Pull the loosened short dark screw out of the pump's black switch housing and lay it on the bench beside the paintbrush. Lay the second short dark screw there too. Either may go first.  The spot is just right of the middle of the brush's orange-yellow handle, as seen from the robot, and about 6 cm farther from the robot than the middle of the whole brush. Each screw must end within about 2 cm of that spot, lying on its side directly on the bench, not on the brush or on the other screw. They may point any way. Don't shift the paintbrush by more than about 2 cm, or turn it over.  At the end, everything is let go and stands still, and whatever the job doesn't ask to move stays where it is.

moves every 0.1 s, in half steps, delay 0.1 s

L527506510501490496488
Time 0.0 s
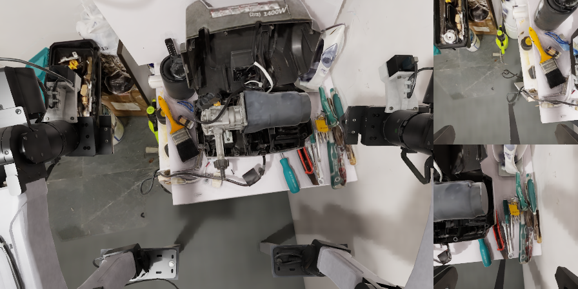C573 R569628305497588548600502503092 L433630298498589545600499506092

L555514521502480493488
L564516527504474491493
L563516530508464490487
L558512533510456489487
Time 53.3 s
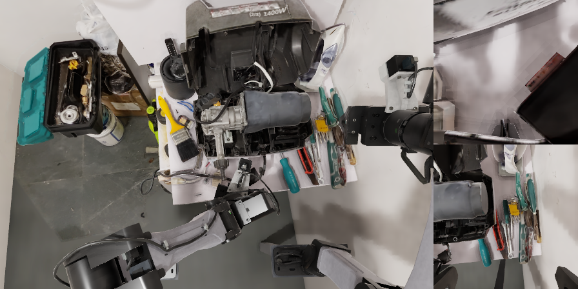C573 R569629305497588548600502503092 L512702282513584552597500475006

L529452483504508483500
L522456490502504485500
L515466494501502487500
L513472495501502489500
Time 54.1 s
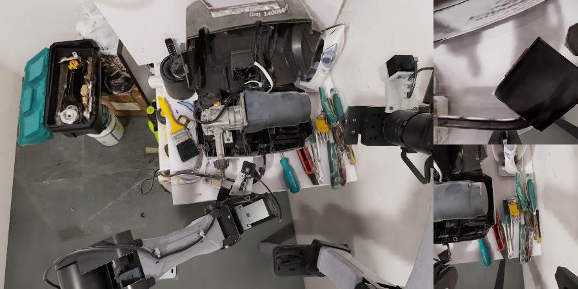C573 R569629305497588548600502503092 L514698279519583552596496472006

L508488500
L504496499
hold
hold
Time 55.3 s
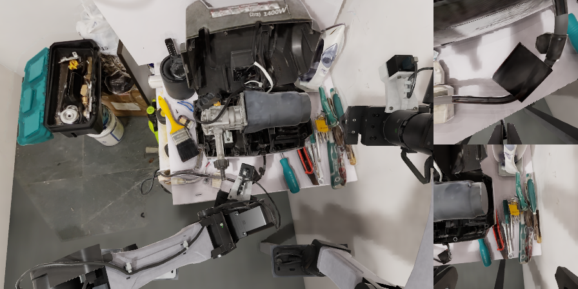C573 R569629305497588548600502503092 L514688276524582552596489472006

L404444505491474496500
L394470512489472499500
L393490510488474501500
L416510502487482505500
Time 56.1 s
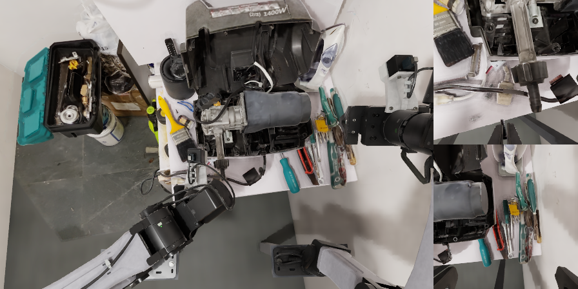C573 R569629305497588548600502503092 L490673280521581555597476499006

L429514505486488501500
L429520513484488502500
L416518527484482500500
L440514517487490499500
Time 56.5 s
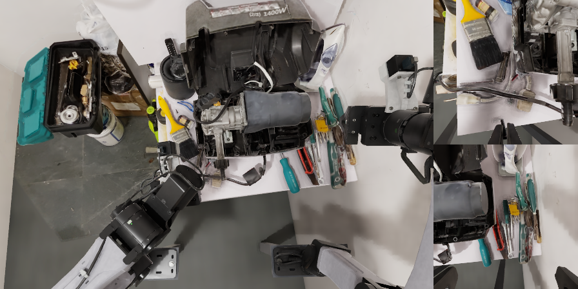C573 R569629305497588548600502503092 L477671284517582554595472513006

L460514529489496497500
L470512545488498495500
L463510569490492492500
L479502563496496493500
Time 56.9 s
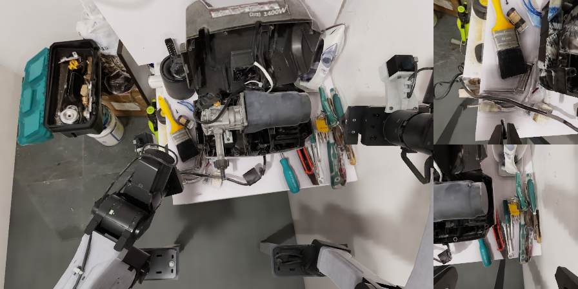C573 R569629305497588548600502503092 L466672289512585551592471525006

L498498577502500491500
L505494587504500491500
L500492609505494488500
L500494593506494490500
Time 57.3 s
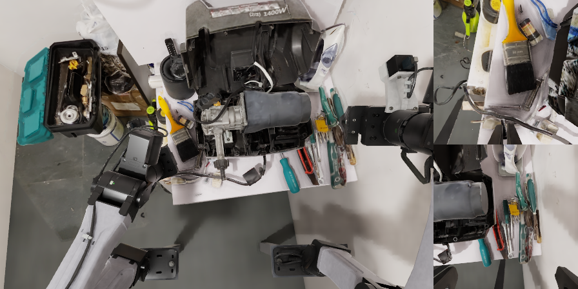C573 R569629305497588548600502503092 L463675298512588546590471533006

L502498590508494490500
L503498594506492490500
L499502612504488491500
L498502593504490491500
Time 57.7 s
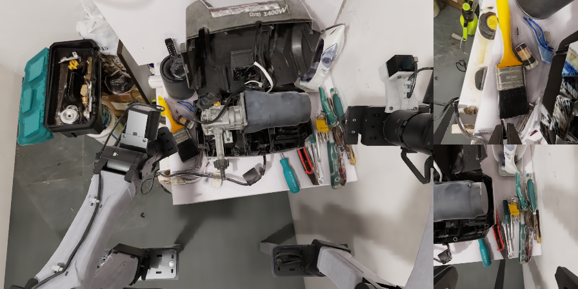C573 R569629305497588548600502503092 L463676309512588545587469537006

L496504592504488491500
L494506592503486489500
L494508609501484489500
L493512588501486489500
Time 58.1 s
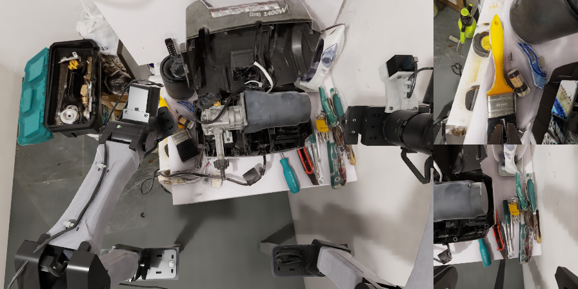C573 R569629305497588548600502503092 L462677322512588546584467543006

L496520583501486489500
L495528581501486489500
L497534589500486490500
L496532575500488492500
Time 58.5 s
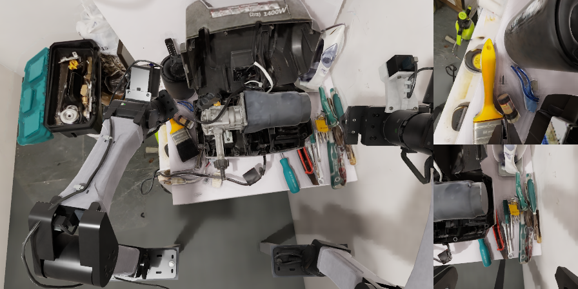C573 R569629305497588548600502503092 L462679333512588545580465549006

L500536549502492493500
L501538529503494495500
L503544522503496495500
L503554514
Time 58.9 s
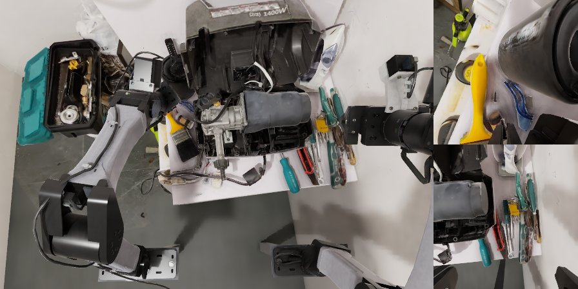C573 R569629305497588548600502503092 L462681339512587547577462552006

L504562507
L503562503
L501556506
L503554503
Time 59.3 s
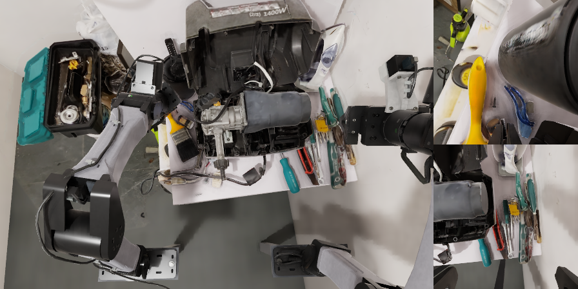C573 R569629305497588548600502503092 L462684340512587548576461552006

L505554503
L504554501
L504548501
L502544501
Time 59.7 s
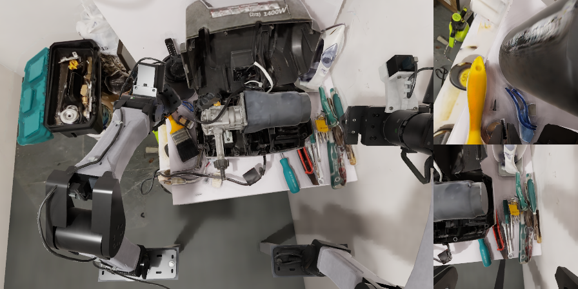C573 R569629305497588548600502503092 L463687340512587548575461552006

L500540502
L500540500
L500540500
L500540498
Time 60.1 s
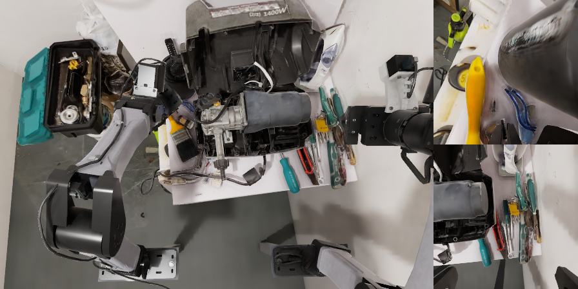C573 R569629305497588548600502503092 L463687341512587549575460552006

L501536496
L500520498
L500504502
L501496504
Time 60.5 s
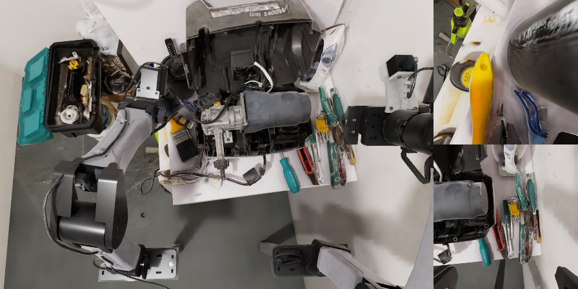C573 R569629305497588548600502503092 L463692340512588546576462553006

hold
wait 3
L500502498496502499500
L499504496491504496500
L499510494489504497500
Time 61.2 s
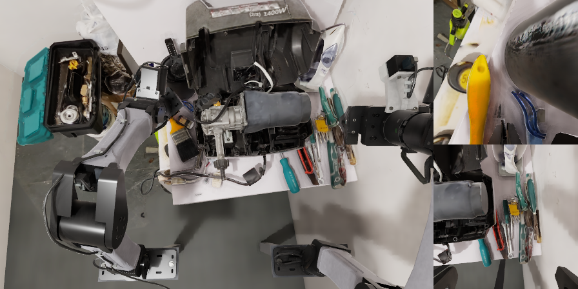C573 R569629305497588548600502503092 L463692340513588546576461553006

L500512494489504499500
L497512497492502500500
L496504501494502501500
L494506501494502501500
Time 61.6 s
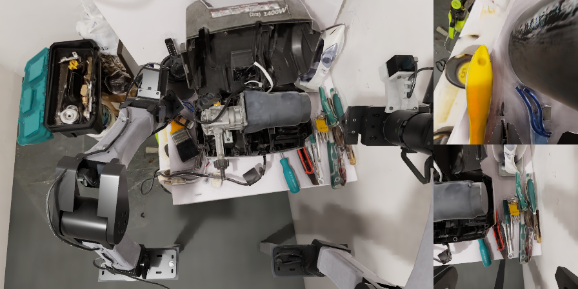C573 R569629305497588548600502503092 L464695339514589542575462554006

L494508501494502501500
L494504501
L495500503
L495494503
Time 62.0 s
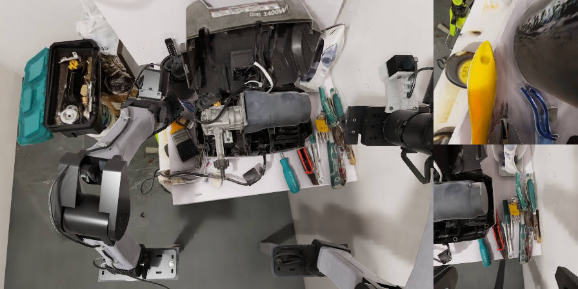C573 R569629305497588548600502503092 L464697338515590541576463554006

L493494504
L493494504
L493494504
L495494503
L494496501
hold
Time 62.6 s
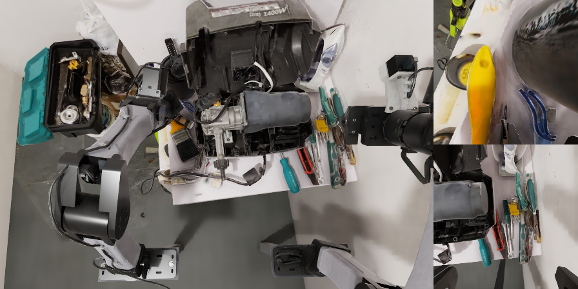C573 R569629305497588548600502503092 L464696339515590541576464554006

hold
hold
hold
hold
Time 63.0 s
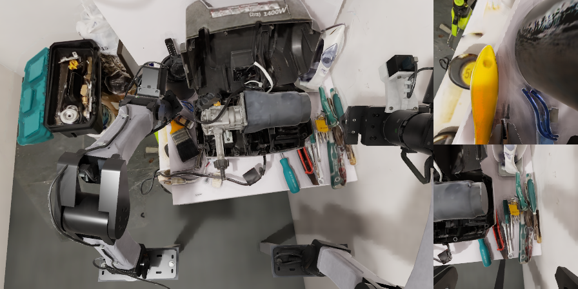C573 R569629305497588548600502503092 L463697339514591539576465554006

L500500502500500500514
L500500502500500500508
hold
hold
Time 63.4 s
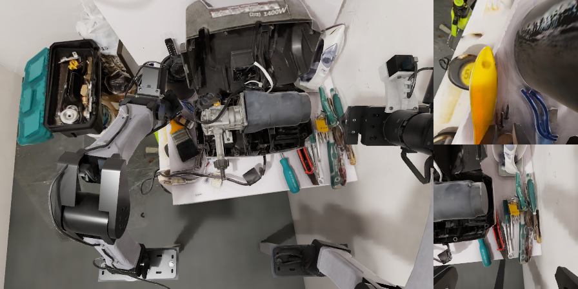C573 R569629305497588548600502503092 L463697339514591540576464554015

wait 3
L500490502502500500500
L501480504506500500500
L501464506510500500500
L502448510514500499500
L503428512520500497500
L503408514524500498500
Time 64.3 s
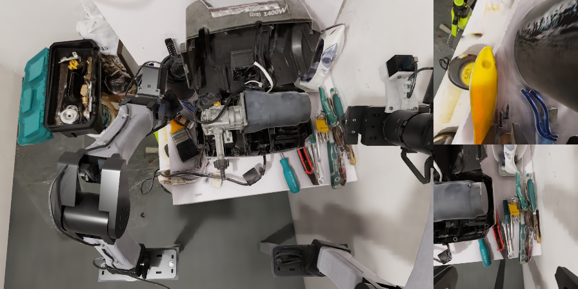C573 R569629305497588548600502503092 L463696339514591540576464554014

L496396499524500498508
L490396484518500498508
L484406469514500499514
L479416458508500500509
